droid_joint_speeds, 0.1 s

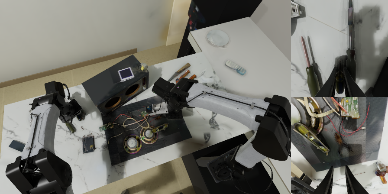R joints 27 108 80 -62 0 -41, 307 -152 68, -1 0 -100, 93 -37 -1, 29. L joints -4 143 123 -61 -1 -22, 520 276 15, 16 1 -99, 30 -95 4, 19. Camera 171 40 720, 37 -17 -91, -41 -91 0

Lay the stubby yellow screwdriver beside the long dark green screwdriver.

[0.00, 0.00, 0.00, 0.00, 0.00, 0.00, 0.70, 0.00, -0.03, -0.06, 0.03, 0.00, 0.00, 1.00]
